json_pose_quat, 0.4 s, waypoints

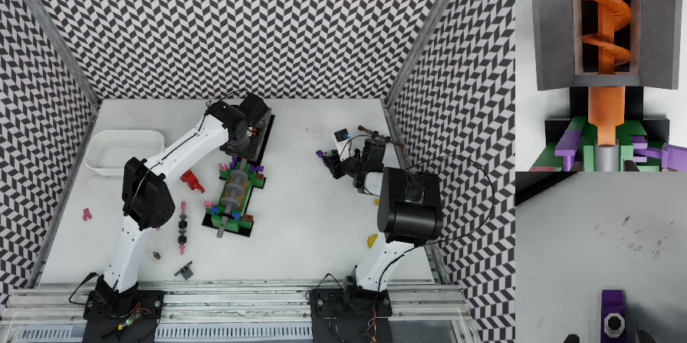R 445 -293 57, 75 42 -51, 49 -87 0, 31. L 411 -8 126, 32 -8 -95, -26 -96 -1, 22. Camera -119 -39 880, 52 -1 -85, -1 -100 1
{"right": {"position": [0.445, -0.293, 0.057], "rotation": [0.124, -0.841, -0.221, -0.478], "gripper": 0.031}, "left": {"position": [0.411, -0.008, 0.126], "rotation": [0.018, 0.978, -0.131, 0.164], "gripper": 0.022}}

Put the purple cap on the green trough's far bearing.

{"right": {"position": [0.466, -0.292, 0.037], "rotation": [0.111, -0.841, -0.211, -0.486], "gripper": 0.032}, "left": {"position": [0.411, -0.008, 0.125], "rotation": [0.018, 0.978, -0.130, 0.164]}}
